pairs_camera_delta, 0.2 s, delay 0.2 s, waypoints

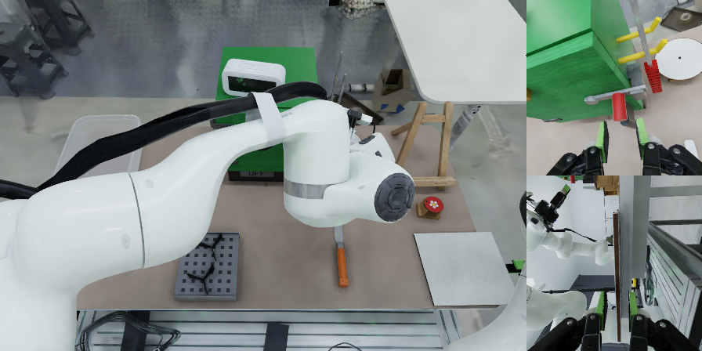R 656 237 874, -100 1 0, 0 56 83, 28. L 120 -45 780, -17 -23 96, 96 18 21, 36. Camera 867, -1 -56 -83

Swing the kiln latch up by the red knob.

R: position x=+0 y=+1 z=+0 rotation rx=+0.3 ry=+0.4 rz=-0.4 grip=+1 | L: position x=+0 y=-3 z=+4 rotation rx=-0.5 ry=+0.3 rz=-0.4 grip=-1
